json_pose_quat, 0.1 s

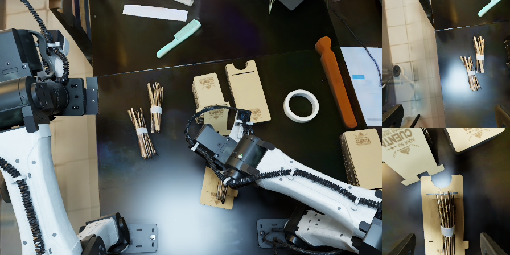R 188 -66 112, 35 -8 -93, -26 -96 -2, 72. L 271 272 318, 47 -1 -88, -2 -100 0, 94. Camera -17 43 918, 33 -1 -94, -4 -100 0
{"right": {"position": [0.188, -0.066, 0.112], "rotation": [0.014, 0.974, -0.133, 0.183], "gripper": 0.072}, "left": {"position": [0.271, 0.272, 0.318], "rotation": [0.005, 0.970, -0.009, 0.244], "gripper": 0.094}}

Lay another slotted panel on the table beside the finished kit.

{"right": {"position": [0.220, -0.136, 0.122], "rotation": [0.073, 0.988, -0.070, 0.113], "gripper": 0.094}, "left": {"position": [0.271, 0.271, 0.319]}}
